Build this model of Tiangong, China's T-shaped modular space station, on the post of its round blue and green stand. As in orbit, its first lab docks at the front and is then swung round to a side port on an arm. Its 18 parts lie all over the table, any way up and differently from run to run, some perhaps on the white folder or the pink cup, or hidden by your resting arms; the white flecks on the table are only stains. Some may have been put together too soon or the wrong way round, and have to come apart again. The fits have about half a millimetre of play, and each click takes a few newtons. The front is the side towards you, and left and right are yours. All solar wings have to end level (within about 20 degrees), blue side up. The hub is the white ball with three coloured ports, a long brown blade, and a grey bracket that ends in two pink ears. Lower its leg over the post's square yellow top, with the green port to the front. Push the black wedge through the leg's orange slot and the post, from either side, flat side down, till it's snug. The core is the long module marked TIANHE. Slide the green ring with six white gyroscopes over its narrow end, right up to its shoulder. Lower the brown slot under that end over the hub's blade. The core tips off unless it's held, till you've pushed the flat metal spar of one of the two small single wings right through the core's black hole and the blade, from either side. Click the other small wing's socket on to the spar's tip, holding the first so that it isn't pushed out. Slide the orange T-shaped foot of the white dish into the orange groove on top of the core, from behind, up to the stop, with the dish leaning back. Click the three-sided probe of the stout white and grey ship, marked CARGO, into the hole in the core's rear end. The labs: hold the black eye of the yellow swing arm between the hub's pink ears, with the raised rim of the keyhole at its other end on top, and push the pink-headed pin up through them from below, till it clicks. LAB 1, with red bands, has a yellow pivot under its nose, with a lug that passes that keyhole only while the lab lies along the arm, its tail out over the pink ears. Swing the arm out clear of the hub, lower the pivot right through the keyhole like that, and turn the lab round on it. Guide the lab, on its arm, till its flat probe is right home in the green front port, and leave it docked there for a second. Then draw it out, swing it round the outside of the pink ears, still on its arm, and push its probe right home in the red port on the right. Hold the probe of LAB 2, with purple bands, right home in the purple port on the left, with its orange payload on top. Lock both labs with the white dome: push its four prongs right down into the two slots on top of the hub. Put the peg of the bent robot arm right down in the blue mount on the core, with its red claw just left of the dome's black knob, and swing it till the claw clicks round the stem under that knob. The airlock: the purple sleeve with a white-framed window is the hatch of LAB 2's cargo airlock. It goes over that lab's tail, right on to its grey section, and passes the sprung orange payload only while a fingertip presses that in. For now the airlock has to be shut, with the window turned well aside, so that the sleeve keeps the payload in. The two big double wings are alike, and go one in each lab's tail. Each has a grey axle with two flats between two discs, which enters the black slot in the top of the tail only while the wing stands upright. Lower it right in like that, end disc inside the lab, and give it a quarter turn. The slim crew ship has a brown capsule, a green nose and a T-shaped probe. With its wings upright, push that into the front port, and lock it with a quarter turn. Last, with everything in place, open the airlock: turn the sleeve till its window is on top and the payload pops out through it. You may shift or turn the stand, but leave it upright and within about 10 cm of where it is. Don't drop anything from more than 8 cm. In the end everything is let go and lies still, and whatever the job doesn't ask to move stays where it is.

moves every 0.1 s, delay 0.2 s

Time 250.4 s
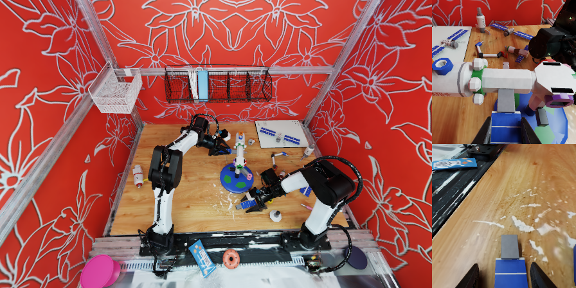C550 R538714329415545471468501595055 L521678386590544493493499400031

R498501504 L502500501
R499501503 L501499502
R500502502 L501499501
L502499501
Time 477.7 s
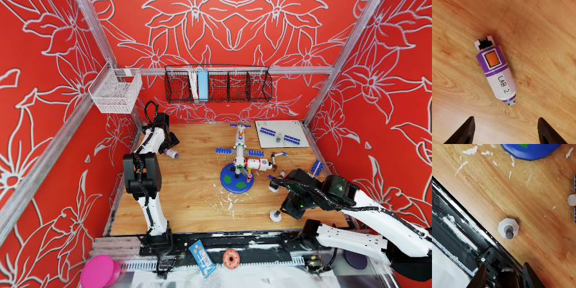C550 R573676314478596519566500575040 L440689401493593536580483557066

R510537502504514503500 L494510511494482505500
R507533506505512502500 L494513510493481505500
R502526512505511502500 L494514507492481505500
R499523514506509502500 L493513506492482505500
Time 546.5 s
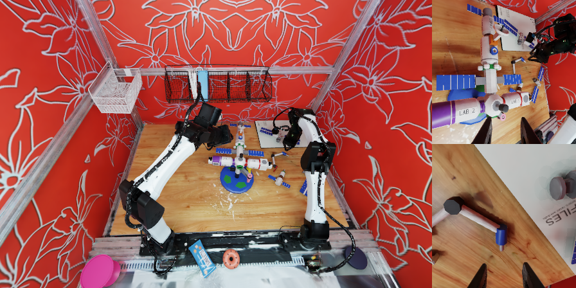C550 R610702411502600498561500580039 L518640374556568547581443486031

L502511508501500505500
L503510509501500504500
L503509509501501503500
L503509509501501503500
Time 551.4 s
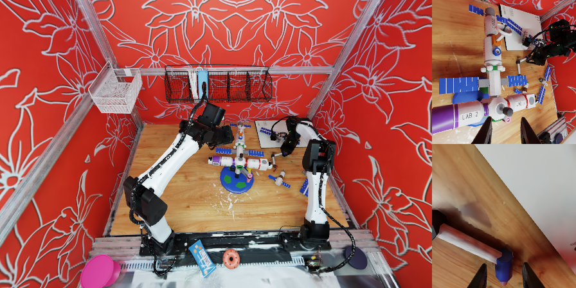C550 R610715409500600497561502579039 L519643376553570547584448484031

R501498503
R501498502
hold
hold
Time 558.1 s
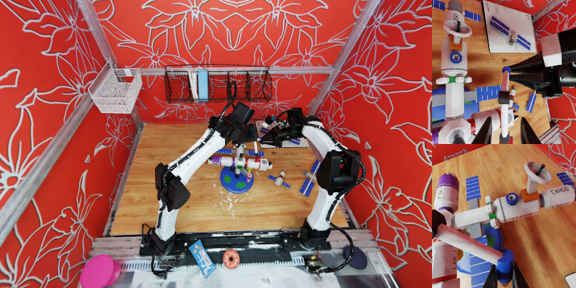C550 R561668395421559515530516594017 L543645380553570547583447485031

R492491502502499505490
R495493502502499503490
R498496502
R500498501
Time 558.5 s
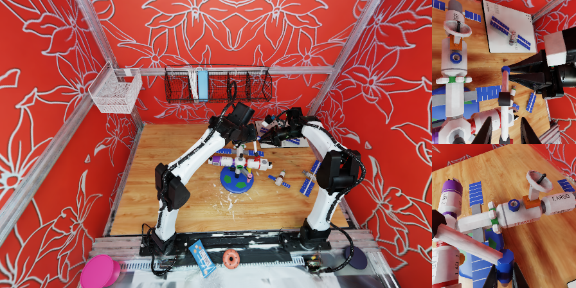C550 R559666395418555515528516595017 L543645380553570547583447485031

hold
hold
hold
L505507504
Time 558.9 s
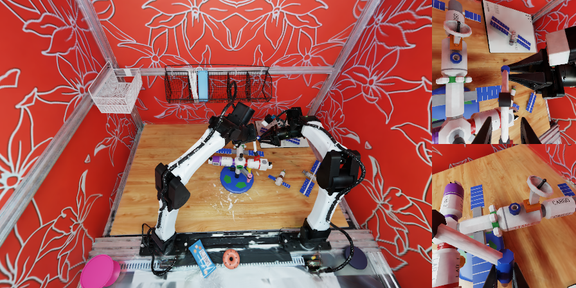C550 R558665395417554515528516595017 L543645380553570547583447485031

L509512508
L511515510
L513519511
L512518511
L511514510
L508510508
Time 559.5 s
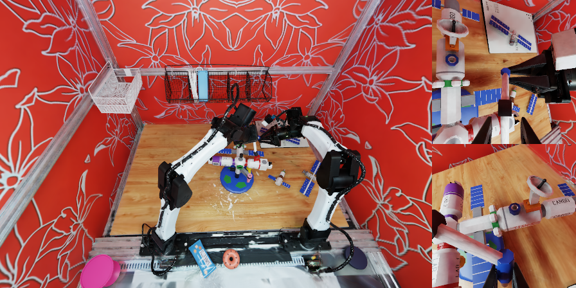C550 R558665395417554515528516595016 L546648382553571547584447485031

L507508507
L507507507
L508508508
L508509508
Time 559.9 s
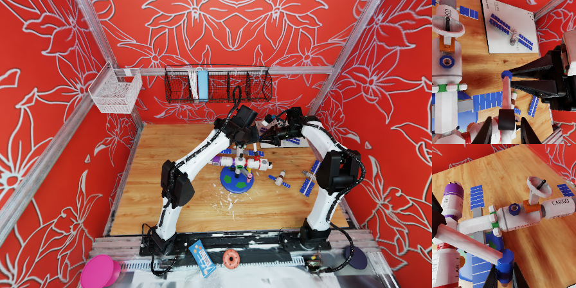C550 R558665395417554515528516595016 L547651384553571547584447485031

L507508508
L505505506
L504502505
L503501504
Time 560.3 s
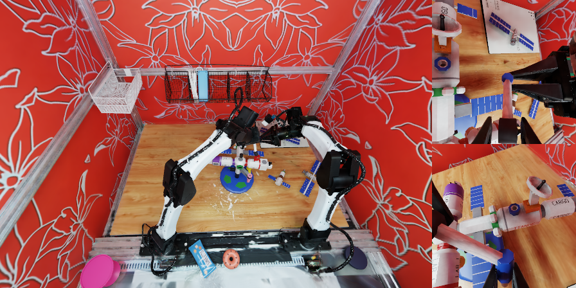C550 R558665395417554515528516595016 L549653385553571546584447485031

L503501504
L503501503
L503501503
L502502503
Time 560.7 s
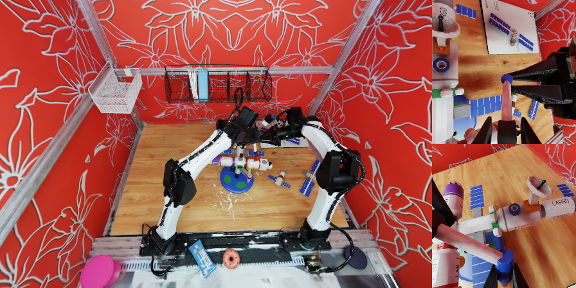C550 R558665395417554515528516595016 L549653385553571547584447485031

L501502503
L500501502
hold
hold
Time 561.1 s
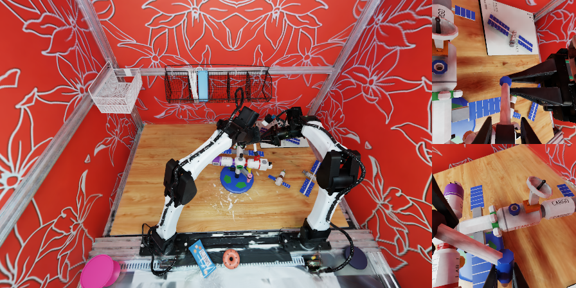C550 R558665395417554515528516595016 L550653386553570547583447485031

L499500500500500500469
L499501500500500500469
L500500500500500500485
L500500500500500500485
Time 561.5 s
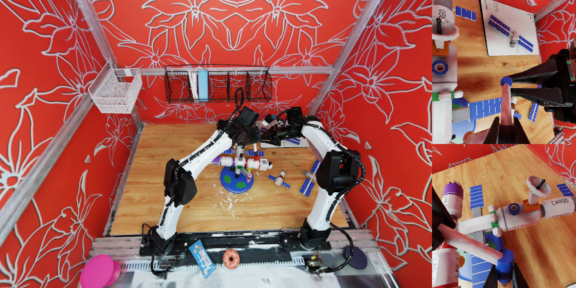C550 R558665395417554515528515595016 L550654386553570547584447485015

L500500500500500500485
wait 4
R500500500499500500514
R500500499499500500514
R500500499499500500512
hold
hold
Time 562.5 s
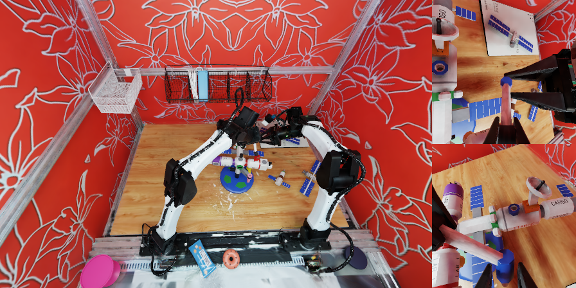C550 R558665395417554515528515595028 L550654386553570547583447485015

hold
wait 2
R508497500 L499497501501500501490
R515493499 L497494502502500502490
R522488498500501500500 L494488504504500505490
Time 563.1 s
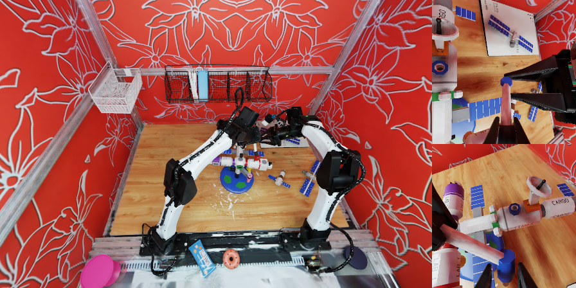C550 R558665395418555515528516595028 L550654386553570548583447485015

R529488497499503500500 L490485504506500508490
R527497500496507499510 L482483506509501514490
R523504503495511498510 L475484507510501520490
R519511510494516497505 L469490509511501525490
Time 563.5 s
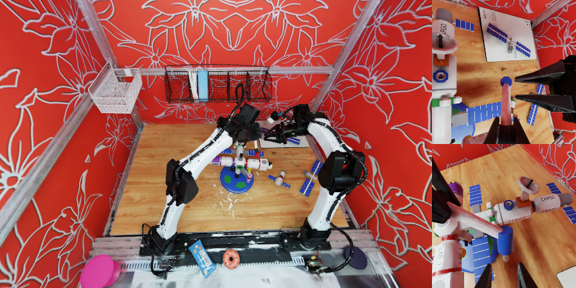C550 R566661396419555518531515594031 L550649388552568552584449483015

R519516515493521496500 L464498509511501529490
R521519521492525496500 L461512507510501531490
R524521527492527495500 L462518506510501532490
R523522529493528495500 L466523505508501529490
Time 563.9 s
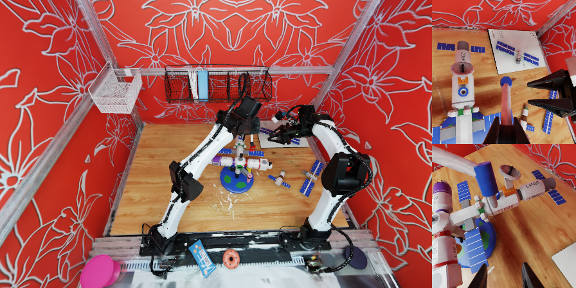C550 R571663397424559526544519588038 L544641392541568561591466476015

R522522530494528494500 L468518503508502525490
R523521529494529494500 L474511501508502517490
R524519530495529494500 L481503499509501509490
R525519530495530494500 L485503499506500507490
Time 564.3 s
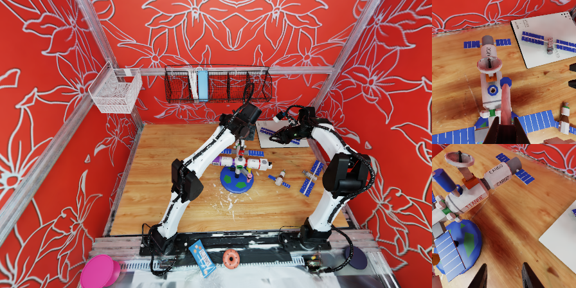C550 R577670403436566538566523572038 L537653394524574563596492474015

R524521529495530494500 L489504500503500506490
R523523529494530494500 L490506500501500507490
R521527529493529494500 L491506499500500506490
R522531530493529495500 L491507498500500506490
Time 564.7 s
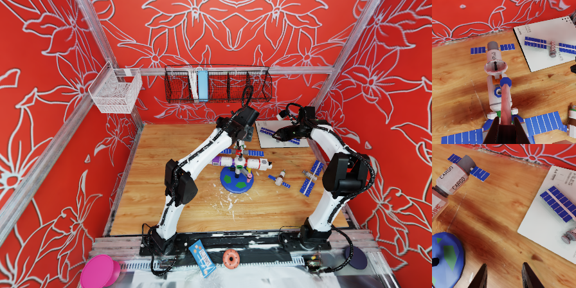C550 R584673410452573549584522549038 L535651394523571567596495472015

R523532532493530494500 L491507498500500506490
R524528534494530494500 L491507498500500506490
R524523535496530493500 L492507498499500506490
R524522534496530493500 L493508498498500505490
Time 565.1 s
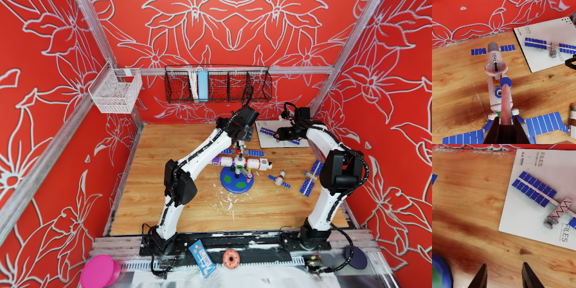C550 R590681415471580552595520523038 L535651394523570568596496472015

R525524531495530493500 L493508498498500505490
R525527528493530493500 L494508497498500504490
R524529525492530494500 L498501499
R517525515494522495500 L501497500
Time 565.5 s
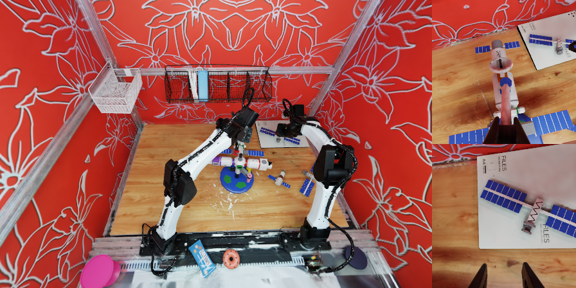C550 R596685425490584554599514496038 L533653394519572567596501472015

R515525512494520495500 L501497500
R514524510494518495500 L501496500
R513522515496517495500 L501497500
R510522509496513496500 L501497500
